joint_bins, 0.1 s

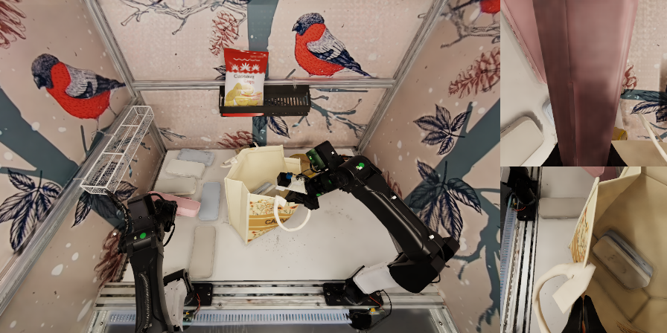R joints 34 84 98 -76 -30 -47, 219 -59 300, 4 64 -77, 100 -3 2, 4. L joints 22 43 45 -43 17 -61, 249 349 213, 77 0 -64, 62 -27 74, 27. Camera -124 58 887, 64 1 -77, 0 -100 -1

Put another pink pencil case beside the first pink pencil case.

128 128 128 128 128 128 0 137 130 125 129 135 131 57
